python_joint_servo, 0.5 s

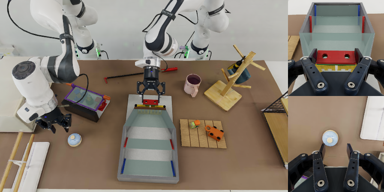R joints 7 24 -7 -91 4 125 -5, 713 -365 134, 14 1 -99, 10 -100 0, 51. L joints -48 10 2 -125 106 145 -130, 562 36 129, 87 -3 -49, -3 -100 0, 76. Camera 1060 -9 886, -58 1 -82, 1 100 1
right.servo_j([0.124, 0.417, -0.116, -1.589, 0.073, 2.175, -0.090])
right.gripper.move(0.051)
left.servo_j([-0.833, 0.171, 0.040, -2.184, 1.852, 2.535, -2.275])
left.gripper.move(0.076)

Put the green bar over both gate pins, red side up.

left.servo_j([-0.827, 0.192, 0.038, -2.175, 1.871, 2.544, -2.296])
left.gripper.move(0.036)
